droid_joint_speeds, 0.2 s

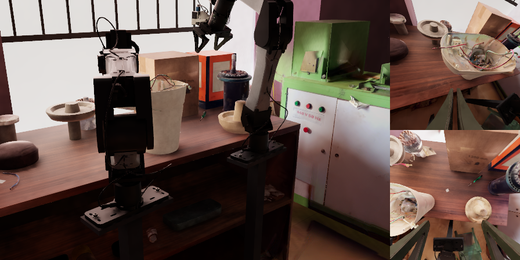R joints -13 77 99 -84 -5 -11, 275 -297 326, 47 -1 -88, -1 -100 1, 92. L joints -33 32 37 -37 0 -20, 201 119 230, 71 -46 -53, -36 -89 29, 8. Camera -697 708 488, 68 -66 -32, -70 -72 0

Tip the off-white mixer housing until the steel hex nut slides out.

[0.00, 0.00, 0.00, 0.00, 0.00, 0.00, 0.00, -0.32, -0.06, -0.34, 0.52, -0.15, -0.14, 0.92]
